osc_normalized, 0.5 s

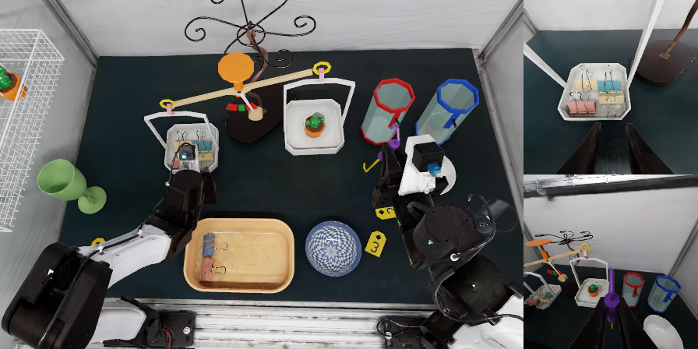R 287 -178 320, 99 15 -9, 15 -99 0, 14. L 360 216 65, 83 2 -55, 2 -100 -2, 31. Camera 9 0 876, 39 7 -92, 2 -100 -7

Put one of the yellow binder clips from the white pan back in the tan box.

[0.000, 0.000, 0.000, 0.000, 0.000, 0.000, 1.00, 0.147, 0.000, -0.097, -0.009, -0.012, 0.002, 0.29]
